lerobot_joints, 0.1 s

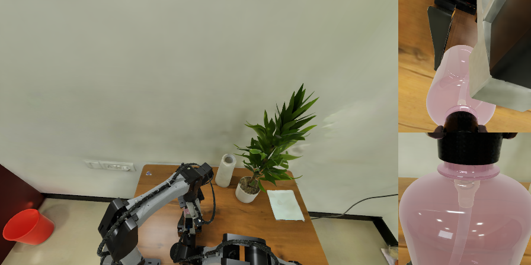R joints 84 136 64 46 80 25, 210 104 43, 100 5 -7, 5 -100 2, 64. L joints -43 97 83 -76 0 113, 221 104 137, -1 0 -100, -41 91 1, 25. Camera -57 74 890, 69 1 -72, 5 -100 3
{"right_j1.pos": 83.7, "right_j2.pos": 136.0, "right_j3.pos": 63.8, "right_j4.pos": 45.9, "right_j5.pos": 80.3, "right_j6.pos": 24.7, "right_grip.pos": 68, "left_j1.pos": -43.2, "left_j2.pos": 97.0, "left_j3.pos": 82.8, "left_j4.pos": -76.4, "left_j5.pos": 0.2, "left_j6.pos": 113.1, "left_grip.pos": 27}

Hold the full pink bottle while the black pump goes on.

{"right_j1.pos": 83.7, "right_j2.pos": 136.0, "right_j3.pos": 63.8, "right_j4.pos": 45.9, "right_j5.pos": 80.3, "right_j6.pos": 24.7, "right_grip.pos": 66, "left_j1.pos": -42.8, "left_j2.pos": 97.1, "left_j3.pos": 82.3, "left_j4.pos": -76.0, "left_j5.pos": 0.3, "left_j6.pos": 117.6, "left_grip.pos": 0}
